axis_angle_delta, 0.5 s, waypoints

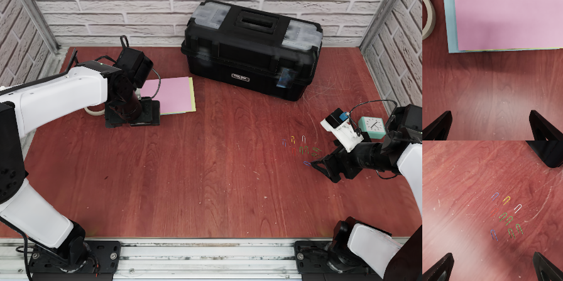R 228 -301 97, 48 41 -77, 65 -76 0, 93. L 333 192 90, 31 5 -95, 8 -100 -2, 89. Camera -118 -6 707, 53 0 -85, 0 -100 0

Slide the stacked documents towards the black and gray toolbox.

right position: 0.0 0.0 0.0; gripper: 9.3
left position: 1.4 0.2 2.4; rotation: 0.02 -0.99 0.11 13.8; gripper: 9.0
